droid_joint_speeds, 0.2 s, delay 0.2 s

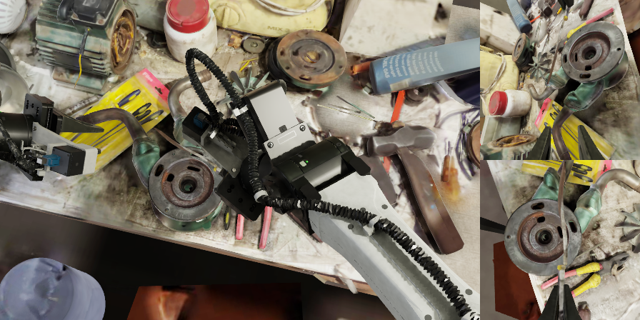R joints 43 106 84 -40 -12 -23, 309 25 135, 19 46 -87, 93 -36 1, 5. L joints 7 78 50 -35 46 100, 309 224 158, 39 -68 -62, -83 3 -55, 27. Camera 72 -44 806, 37 9 -93, 23 -97 0

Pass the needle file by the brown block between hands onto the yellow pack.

[0.04, 0.18, 0.29, -0.16, -0.07, -0.12, 1.00, -0.08, 0.04, -0.02, 0.09, 0.00, 0.06, 0.71]
